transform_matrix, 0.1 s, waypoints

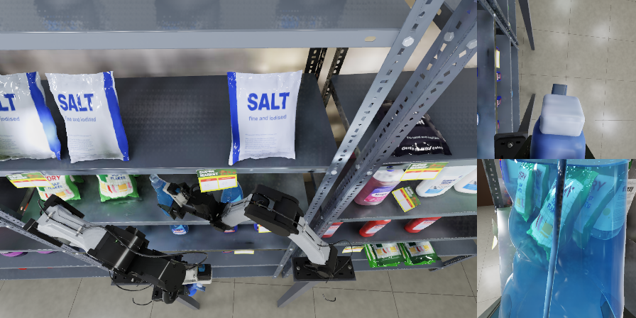R 238 241 478, 41 90 -14, 91 -41 3, 76. L -80 119 591, -14 -40 -90, -99 1 15, 31. Camera -192 -24 1358, 55 0 -83, -2 -100 -1
right matrix: 0.028 0.911 0.410 0.238 0.142 -0.410 0.901 0.241 0.989 0.034 -0.141 0.478; gripper: 0.076
left matrix: 0.054 -0.988 -0.145 -0.080 -0.916 0.008 -0.401 0.119 0.397 0.155 -0.905 0.591; gripper: 0.031

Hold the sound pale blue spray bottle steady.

right matrix: -0.006 0.913 0.407 0.204 0.059 -0.406 0.912 0.224 0.998 0.030 -0.051 0.527; gripper: 0.036
left matrix: 0.056 -0.987 -0.153 -0.080 -0.912 0.012 -0.410 0.119 0.406 0.163 -0.899 0.591; gripper: 0.000
